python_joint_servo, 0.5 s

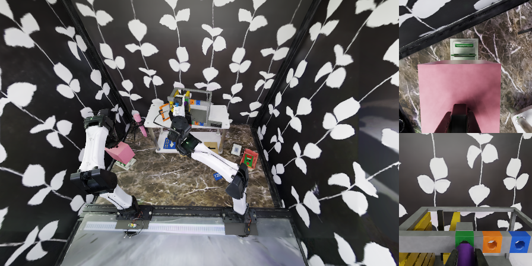R joints 58 109 113 17 65 -19, 389 15 499, 98 -16 14, -16 -99 -1, 17. L joints 13 96 109 -91 -17 -50, 300 431 266, 14 31 -94, 92 -40 0, 14. Camera -125 -57 908, 64 0 -77, 2 -100 2
right.servo_j([1.008, 1.895, 1.981, 0.290, 1.136, -0.339])
right.gripper.move(0.017)
left.servo_j([0.234, 1.674, 1.908, -1.580, -0.291, -0.881])
left.gripper.move(0.014)

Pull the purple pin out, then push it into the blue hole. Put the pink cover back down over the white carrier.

right.servo_j([1.082, 1.852, 1.903, 0.408, 1.209, -0.421])
right.gripper.move(0.000)
left.servo_j([0.328, 1.774, 2.013, -1.559, -0.268, -0.784])
left.gripper.move(0.000)
